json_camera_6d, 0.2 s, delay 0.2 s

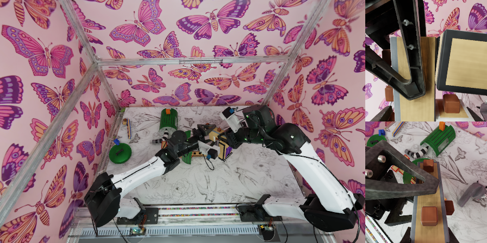R 170 56 640, -53 7 85, 73 -46 49, 31. L 140 53 675, 89 -37 26, 18 81 55, 75. Camera 888, -1 -62 -78
{"right": {"position": [0.170, 0.056, 0.640], "rotation": [-0.426, -0.883, -0.197, 0.735, -0.465, 0.494], "gripper": 0.031}, "left": {"position": [0.140, 0.053, 0.675], "rotation": [0.418, 0.447, -0.791, 0.177, 0.814, 0.554], "gripper": 0.075}}

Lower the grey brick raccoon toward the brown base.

{"right": {"position": [0.171, 0.055, 0.640], "rotation": [-0.432, -0.880, -0.198, 0.736, -0.471, 0.487], "gripper": 0.000}, "left": {"position": [0.140, 0.052, 0.674], "rotation": [0.417, 0.448, -0.791, 0.177, 0.813, 0.554], "gripper": 0.093}}
